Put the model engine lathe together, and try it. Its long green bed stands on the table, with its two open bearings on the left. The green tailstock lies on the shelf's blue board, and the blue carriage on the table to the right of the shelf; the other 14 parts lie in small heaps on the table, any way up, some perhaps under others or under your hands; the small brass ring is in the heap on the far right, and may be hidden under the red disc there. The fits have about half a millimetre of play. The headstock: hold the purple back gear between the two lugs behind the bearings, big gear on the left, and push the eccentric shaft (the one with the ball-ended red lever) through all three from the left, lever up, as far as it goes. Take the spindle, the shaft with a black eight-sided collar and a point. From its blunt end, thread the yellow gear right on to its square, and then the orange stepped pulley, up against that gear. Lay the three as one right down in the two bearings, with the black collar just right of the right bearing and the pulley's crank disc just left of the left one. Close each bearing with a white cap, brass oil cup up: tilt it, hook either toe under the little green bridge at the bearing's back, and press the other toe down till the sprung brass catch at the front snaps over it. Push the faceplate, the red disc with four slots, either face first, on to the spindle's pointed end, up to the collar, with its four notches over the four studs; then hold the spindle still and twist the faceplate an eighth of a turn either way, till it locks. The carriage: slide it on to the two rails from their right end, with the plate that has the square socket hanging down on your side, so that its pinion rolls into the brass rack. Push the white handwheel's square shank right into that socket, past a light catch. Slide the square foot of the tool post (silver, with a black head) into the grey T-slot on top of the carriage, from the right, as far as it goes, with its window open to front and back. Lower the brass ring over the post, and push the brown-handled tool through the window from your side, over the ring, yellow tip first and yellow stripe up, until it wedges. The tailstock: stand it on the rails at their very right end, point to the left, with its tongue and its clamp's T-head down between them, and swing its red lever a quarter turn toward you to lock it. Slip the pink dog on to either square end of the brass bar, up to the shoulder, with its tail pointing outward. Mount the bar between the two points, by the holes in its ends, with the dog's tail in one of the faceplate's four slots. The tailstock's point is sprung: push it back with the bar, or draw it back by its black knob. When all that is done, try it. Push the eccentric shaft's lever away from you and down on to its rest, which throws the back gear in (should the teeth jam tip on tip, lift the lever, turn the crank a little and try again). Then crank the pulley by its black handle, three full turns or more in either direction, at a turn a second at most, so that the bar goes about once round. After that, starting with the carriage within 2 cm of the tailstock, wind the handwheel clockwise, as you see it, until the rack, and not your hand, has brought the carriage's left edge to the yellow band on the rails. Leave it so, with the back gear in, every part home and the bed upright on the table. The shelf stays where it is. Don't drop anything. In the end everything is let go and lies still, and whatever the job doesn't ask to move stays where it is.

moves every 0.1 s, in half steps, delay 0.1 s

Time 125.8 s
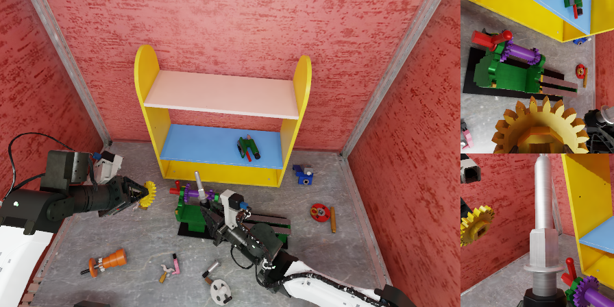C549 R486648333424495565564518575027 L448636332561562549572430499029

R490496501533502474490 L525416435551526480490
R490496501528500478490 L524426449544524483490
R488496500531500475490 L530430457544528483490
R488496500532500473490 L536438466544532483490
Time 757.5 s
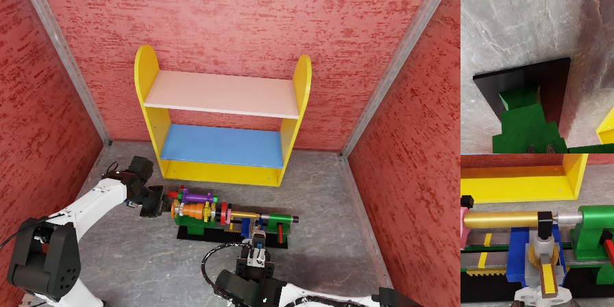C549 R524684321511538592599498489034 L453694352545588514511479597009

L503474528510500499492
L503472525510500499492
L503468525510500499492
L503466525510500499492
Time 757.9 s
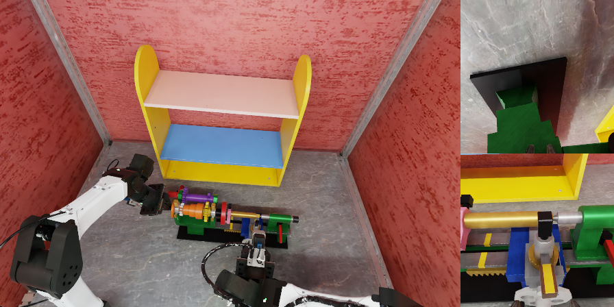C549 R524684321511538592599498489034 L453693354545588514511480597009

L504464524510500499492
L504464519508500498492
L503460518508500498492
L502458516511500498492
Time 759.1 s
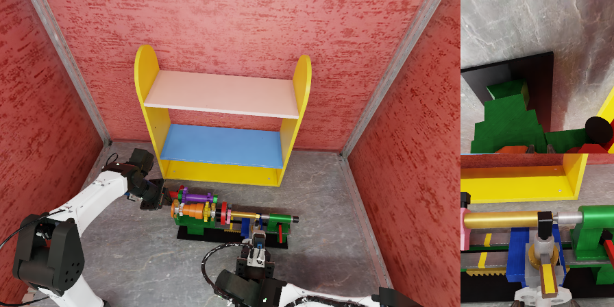C549 R524684321511538592599498489034 L453690356545588515511478597009

L502450482507500497492
L501452479
L500458474
L497464472
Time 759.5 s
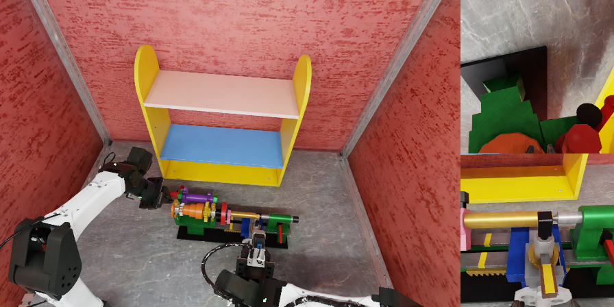C549 R524684321511538592599498489034 L453686356546587518511474596009

L497470467
L498474466
L498478463
L496484462
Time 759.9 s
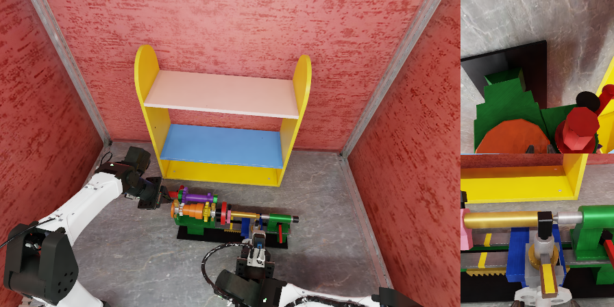C549 R524684321511538592599498489034 L453684355546587519511473596009

L497488460
L497490460494498501492
L496494457493500503492
L495498459492500502492
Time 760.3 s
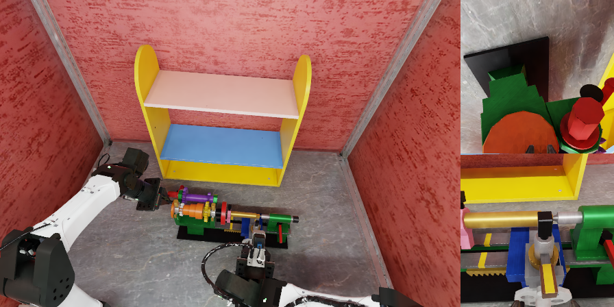C549 R524684321511538592599498489034 L453683353546586520511472595009

L497500460492498502492
L498500463492498502492
L498500466492498502492
L497502467492500502492
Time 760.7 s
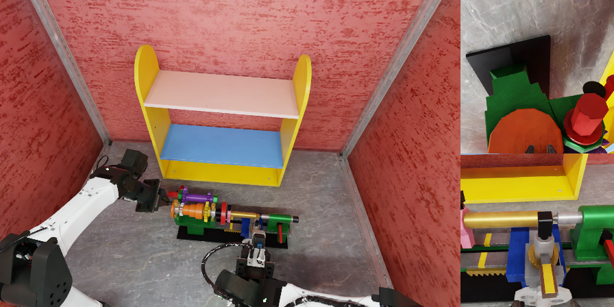C549 R524684321511538592599498489034 L453682352547586521511471595009

L497502467492498502492
L497502467491498503492
L497502467491498503492
L498502473491500503492
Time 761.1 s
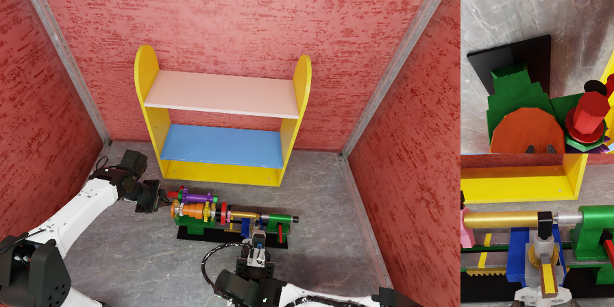C549 R524684321511538592599498489034 L453682351546586521511471595009

L499502480492500502492
L499502490
hold
hold
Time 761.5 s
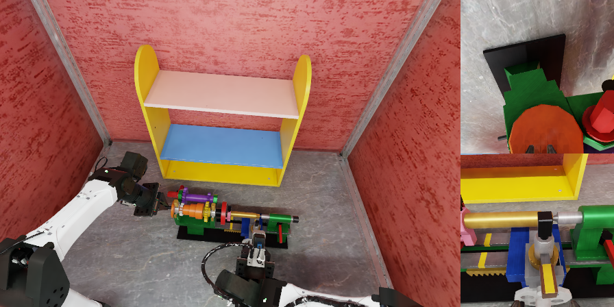C549 R524684321511538592599498489034 L452683348546587517511475596009

hold
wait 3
L499502497
L499504490
L500506488
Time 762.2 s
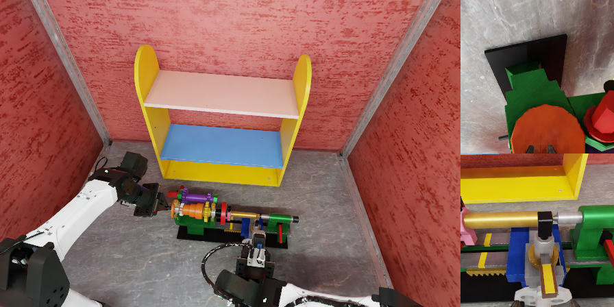C549 R524684321511538592599498489034 L452683347546587517511476596009

L499506490
L500504493
L500506493
L501510491
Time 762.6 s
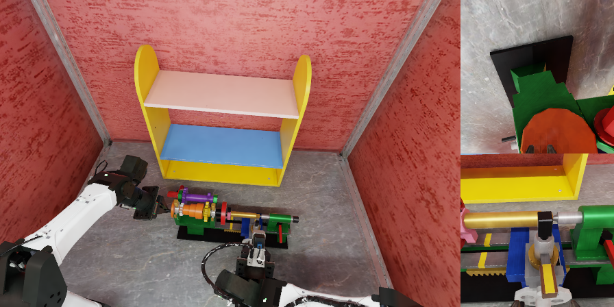C549 R524684321511538592599498489034 L452685346546587518511475596009

L501510491
L501512491
L500512493
L500512493
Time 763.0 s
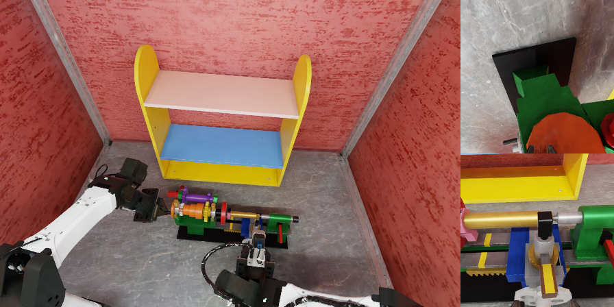C549 R524684321511538592599498489034 L452686345546587518511474596009

L500514493
L500516496
L500518496
L501518498
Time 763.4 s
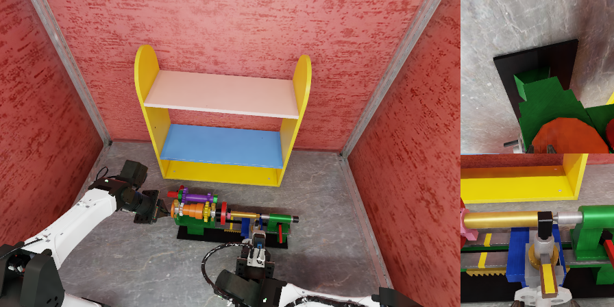C549 R524684321511538592599498489034 L452688344546587519511474596009

L501518498
L500518500
L501520503
L501522506
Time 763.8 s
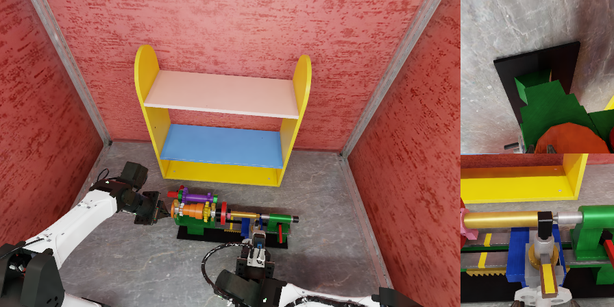C549 R524684321511538592599498489034 L452689344546587519511474596009

L500524507
L499526509
L500528512
L500528514
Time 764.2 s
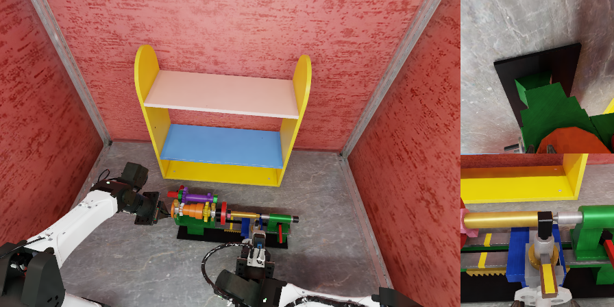C549 R524684321511538592599498489034 L452690345546587518511474596009

L501526517
L500524519
L500522522
L501520524
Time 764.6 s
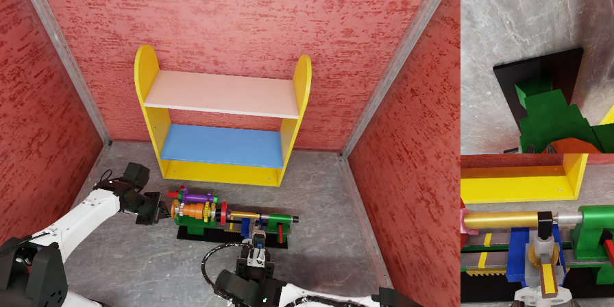C549 R524684321511538592599498489034 L452692346545587517511476596009

L500518526
L501514529
L501510529
L501508532
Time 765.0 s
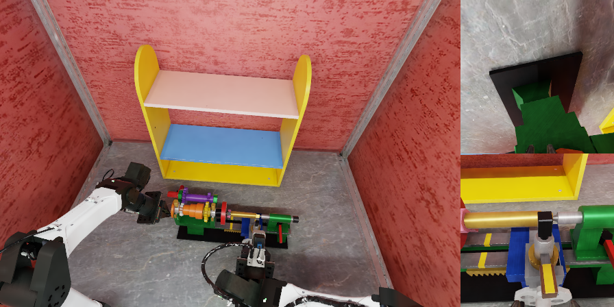C549 R524684321511538592599498489034 L452694347545588516511476597009

L501506532
L500502533
L501500536
L501498539506500499492
